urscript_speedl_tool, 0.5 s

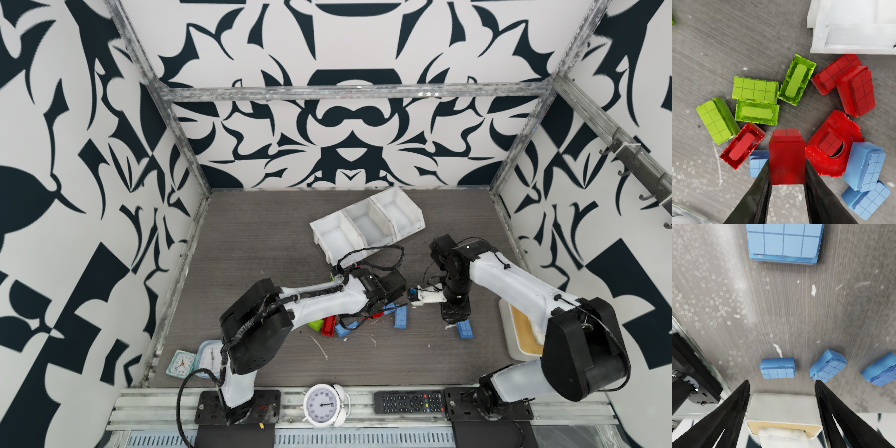R 301 791 314, 11 99 -6, 12 5 99, 64. L 32 807 330, -18 92 34, 86 -2 51, 31. Camera 884, 0 79 61, 100 1 0

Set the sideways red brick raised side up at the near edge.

speedl(in_tool([0.082, 0.010, -0.037, 0.25, 0.29, 0.13]), a=5) # right
rq_move(80) # right
speedl(in_tool([-0.009, 0.033, -0.030, -0.43, 0.28, 0.46]), a=5) # left
rq_move(200) # left
